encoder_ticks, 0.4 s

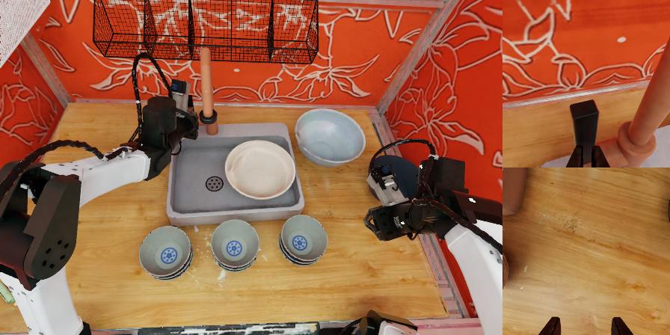R joints -15 65 54 -60 -11 -29, 241 -336 144, 36 9 -93, 27 -96 1, 37. L joints -21 115 74 22 -7 -1, 555 118 171, 92 -21 -32, -23 -97 -1, 8. Camera 0 0 717, 56 -7 -83, -3 -100 7
1874,2783,2665,1369,1928,1715,37,1807,3357,2895,2293,1964,2032,8

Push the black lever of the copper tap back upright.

1874,2783,2665,1369,1928,1715,38,1808,3305,2847,2303,1967,2037,7
